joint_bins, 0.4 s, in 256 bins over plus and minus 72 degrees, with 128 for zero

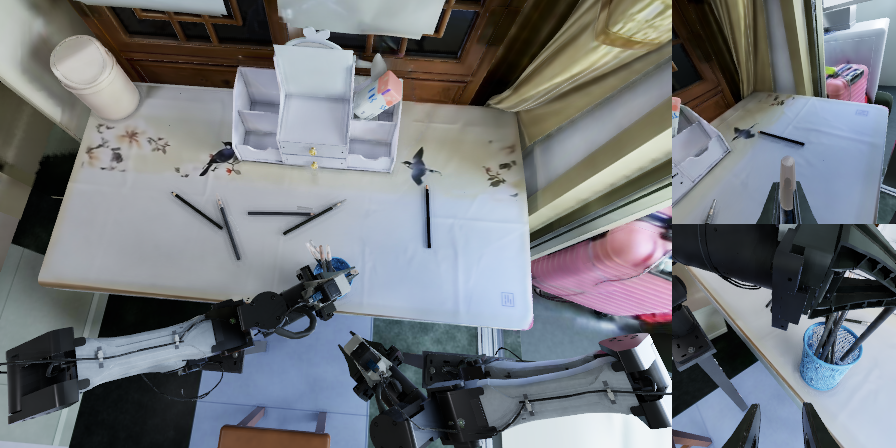R joints 108 56 31 -16 51 34, 46 -27 166, 59 69 -42, 76 -65 1, 30. L joints -68 66 25 32 -12 10, 171 -21 205, 55 -82 -14, -83 -52 -20, 10. Camera 51 0 885, 30 2 -95, 8 -100 0

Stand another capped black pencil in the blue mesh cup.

128 128 128 128 128 128 82 130 133 123 138 130 128 9
